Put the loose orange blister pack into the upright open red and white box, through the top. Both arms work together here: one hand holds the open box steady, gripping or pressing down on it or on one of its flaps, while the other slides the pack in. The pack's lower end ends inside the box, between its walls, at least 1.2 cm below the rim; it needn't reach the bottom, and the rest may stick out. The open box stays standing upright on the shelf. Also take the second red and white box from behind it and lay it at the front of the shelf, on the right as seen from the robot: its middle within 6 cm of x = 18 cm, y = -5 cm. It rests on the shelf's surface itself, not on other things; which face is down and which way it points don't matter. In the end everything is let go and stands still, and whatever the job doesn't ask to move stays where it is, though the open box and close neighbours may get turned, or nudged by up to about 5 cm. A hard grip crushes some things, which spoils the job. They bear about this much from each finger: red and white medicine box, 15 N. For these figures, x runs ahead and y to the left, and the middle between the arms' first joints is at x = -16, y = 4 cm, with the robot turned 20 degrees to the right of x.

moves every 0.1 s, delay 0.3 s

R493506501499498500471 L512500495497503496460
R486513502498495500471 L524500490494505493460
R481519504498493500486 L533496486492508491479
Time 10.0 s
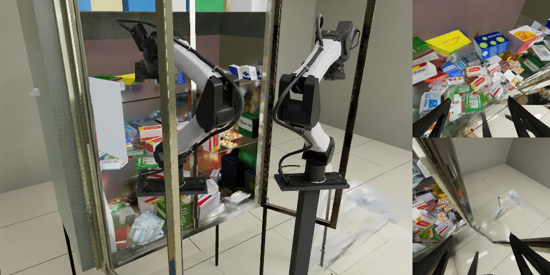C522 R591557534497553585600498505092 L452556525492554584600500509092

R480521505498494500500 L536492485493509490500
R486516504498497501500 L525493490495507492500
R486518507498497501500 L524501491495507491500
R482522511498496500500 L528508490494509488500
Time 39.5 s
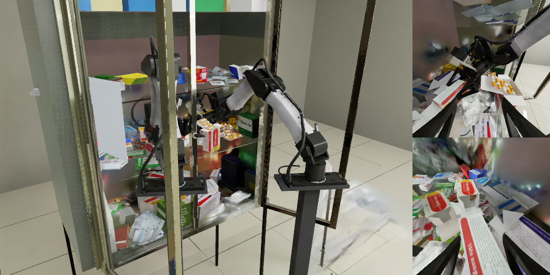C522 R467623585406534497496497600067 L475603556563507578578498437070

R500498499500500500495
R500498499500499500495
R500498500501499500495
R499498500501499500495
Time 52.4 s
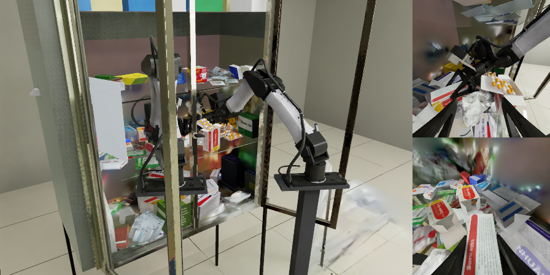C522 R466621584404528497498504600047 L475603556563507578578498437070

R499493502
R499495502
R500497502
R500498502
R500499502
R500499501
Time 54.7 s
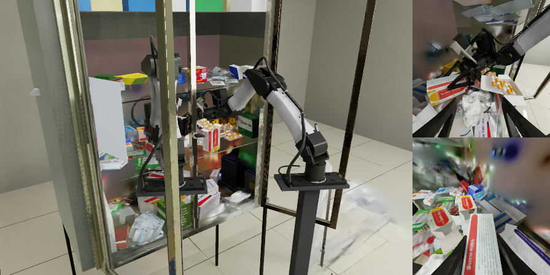C522 R466612587402519499499497600047 L475603556563507578578498437070

R508494498494502505500
R508494499496504507500
R512498501495507507500
R515501504494509507500
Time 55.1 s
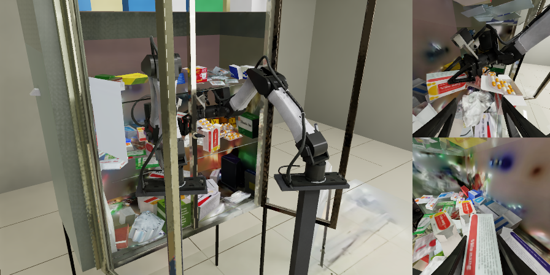C522 R468608587401513500500496600047 L475603556563507578578498437070

R521503507494512508500
R526504509494515508500
R530506509494517506500
R533506509494518505500
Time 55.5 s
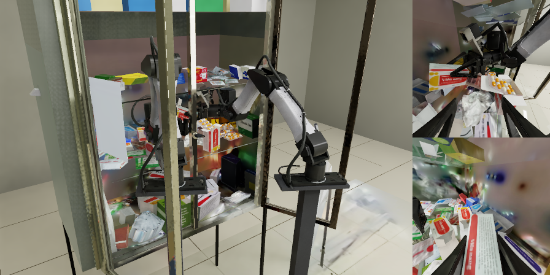C522 R471603588400501506506491599047 L475603556563507578578498437070

R536504507495519504500
R539504506496520504500
R541506502496520502500
R543508500495521500500
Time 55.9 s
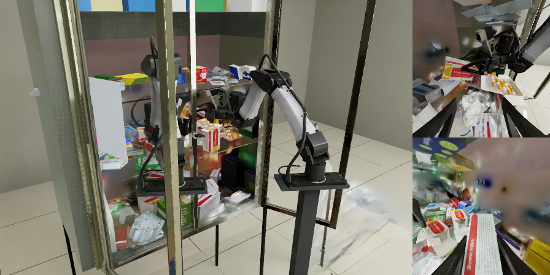C522 R481602589403492521522490597047 L475603556563507578578498437070

R530509500495515500500
R529509495495514498500
R532512488494514496500
R526511489495511496500
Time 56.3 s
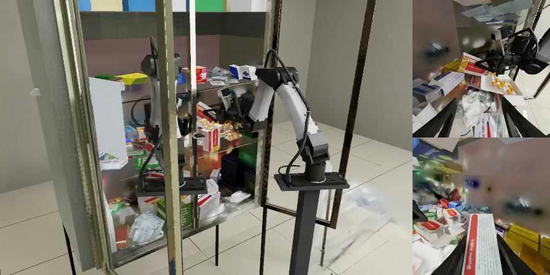C522 R494601588408490539540491591047 L475603556563507578578498437070

R527511488495510494500
R530516483492510491500
R525516486492508492500
R524516485492506492500
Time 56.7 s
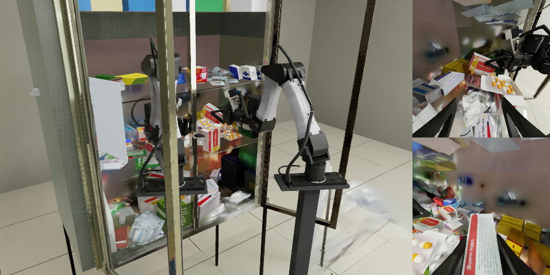C522 R503601585413495549550493587047 L475603556563507578578498437070

R525521481489505490500
R525527475486504488500
R521525475487503488500
R512529478488503488500
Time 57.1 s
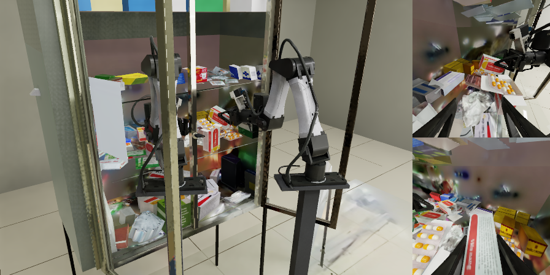C522 R511604579417506555555496583047 L475603556563507578578498437070

R506533481490502489500
R502530487492502491500
R499530489494501493500
R497528491495500495500
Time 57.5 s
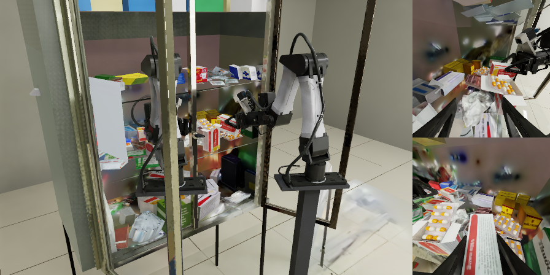C522 R517609572420524556557501582047 L475603556563507578578498437070

R497530492495500495500
R497533492494500495500
R497535491494500495500
R497532492494500495500
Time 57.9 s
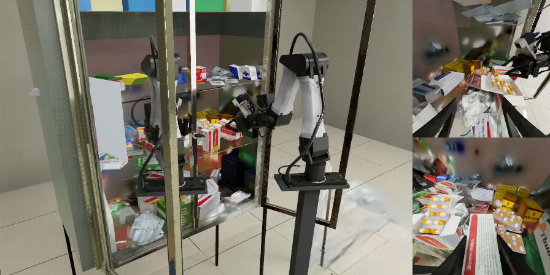C522 R517613571422529556559500581047 L475603556563507578578498437070

R498533491493499495500
R498533491493499496500
R497533491493499496500
R498530491493499496500
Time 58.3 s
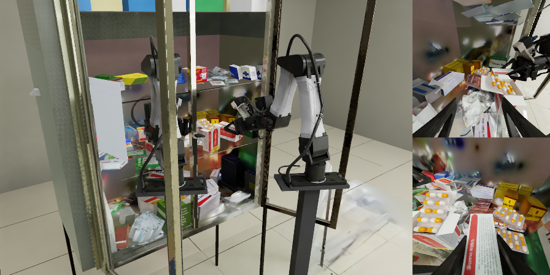C522 R517616571423530556559499581047 L475603556563507578578498437070

R499530491493500496500
R499529491493500496500
R499530491493500495500
R499530491492500495500
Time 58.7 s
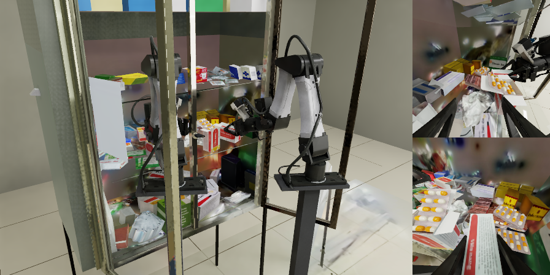C522 R516617571423530556559498581047 L475603556563507578578498437070

R500529491492500496500
R500527492493499496500
R501518493495500497500
R501508496
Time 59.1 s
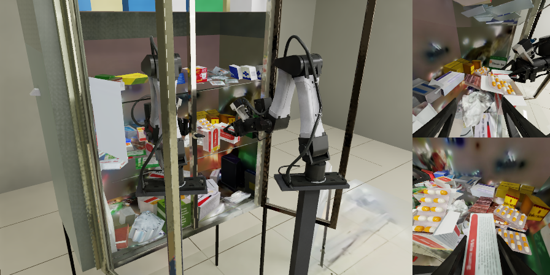C522 R516618570423531556559499581047 L475603556563507578578498437070

R501508496
R501507496
R501507496
R501507496
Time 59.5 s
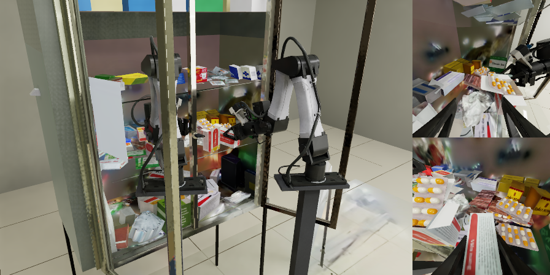C522 R516622570424534555559500581047 L475603556563507578578498437070

R501506496
R502505497
R502504498
R502503499
R502502499
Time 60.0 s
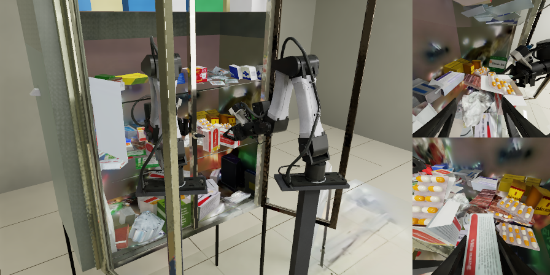C522 R515622569424535555559499581047 L475603556563507578578498437070

R502503499
R502503499
R502503500
R501502500
R501502500
R501502500
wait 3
R501501500499500500515
R501501500499500500515
R498492504502500502508
R493476512508500505500
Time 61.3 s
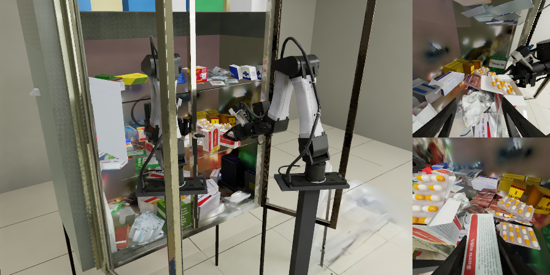C522 R516624568425537554559501581050 L475603556563507578578498437070

R493476512508499505500
R494480510506499503500
R499476505505499503500
R506472500505499503500
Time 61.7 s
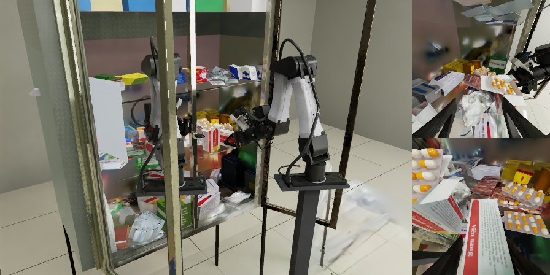C522 R517629566426541552559503581061 L475603556563507578578498437070

R517470491504499503500
R527476482502499503500
R526486479
R519494481500498501500
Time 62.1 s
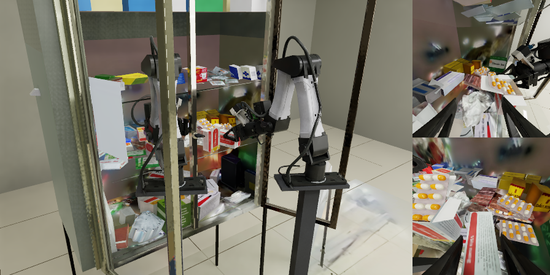C522 R517621568424535555559501581061 L475603556563507578578498437070

R513499484
R511502485500497500500
R509501488
R508502488
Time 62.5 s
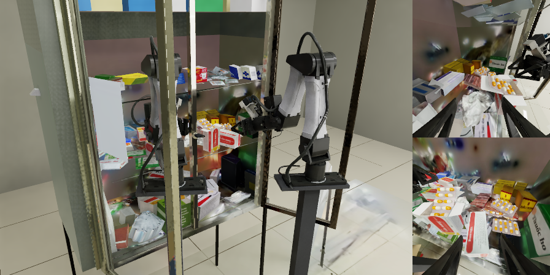C522 R525614565424531557560501580061 L475603556563507578578498437070

R508501489501498500500
R509501488
R508504489
R505502491
